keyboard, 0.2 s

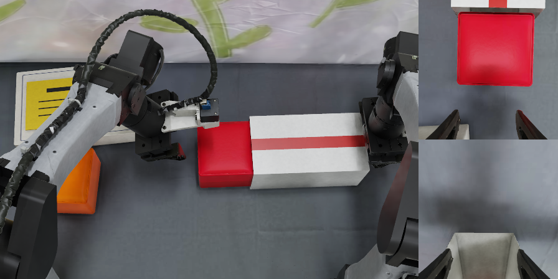R 298 881 359, 8 100 -1, 4 -1 -100, 74. L -53 850 357, 45 89 3, 5 1 -100, 64. Camera 954, 0 92 39, 100 0 0

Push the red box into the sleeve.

-
